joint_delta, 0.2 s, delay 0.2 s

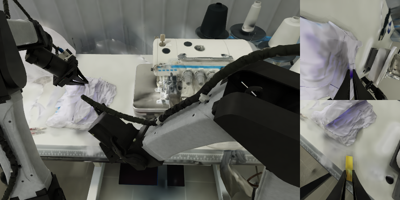R joints 66 104 48 6 21 18, 224 130 39, 57 40 -72, 63 -77 6, 15. L joints 18 122 94 -60 35 -1, 422 264 85, 21 -54 -82, 24 -78 58, 8. Camera -79 4 560, 66 3 -75, 4 -100 -1

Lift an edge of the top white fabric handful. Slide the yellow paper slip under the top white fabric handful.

R508534551532509515485 L500500500500500500492
